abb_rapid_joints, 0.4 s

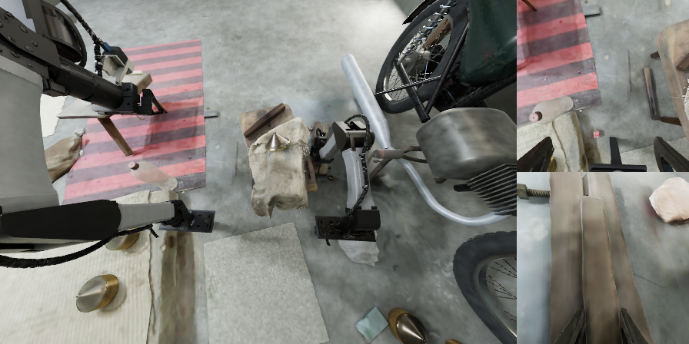R joints 3 163 75 43 26 4, 497 -356 62, 65 -40 -65, -29 -92 27, 34. L joints 13 77 99 -84 5 11, 272 360 583, 47 2 -88, 2 -100 -1, 93. Camera -39 5 884, 40 4 -92, 5 -100 -3
T_ROB_R: MoveAbsJ [3.2,163.4,74.6,42.8,25.8,3.5], vmax, fine, tool0;
T_ROB_R: g_MoveTo 34.4;
T_ROB_L: MoveAbsJ [13.1,76.7,98.7,-84.5,4.8,11.2], vmax, fine, tool0;
T_ROB_L: g_MoveTo 93.2;

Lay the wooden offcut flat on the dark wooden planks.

T_ROB_R: MoveAbsJ [3.2,165.0,76.0,44.2,26.4,2.8], vmax, fine, tool0;
T_ROB_R: g_MoveTo 59.6;
